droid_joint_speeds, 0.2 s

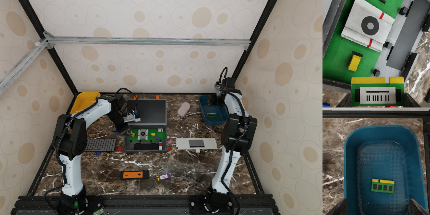R joints -13 122 108 -42 -6 -12, 534 -414 140, 55 -2 -84, 0 -100 2, 75. L joints -19 119 95 -67 23 45, 349 120 85, -15 -36 -92, -87 -39 30, 59. Camera -129 -50 875, 65 -2 -76, -1 -100 2

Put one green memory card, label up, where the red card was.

[-0.05, 0.09, -0.14, 0.18, 0.00, -0.02, 0.18, -0.11, 0.05, -0.04, 0.21, -0.30, 0.74, 0.43]
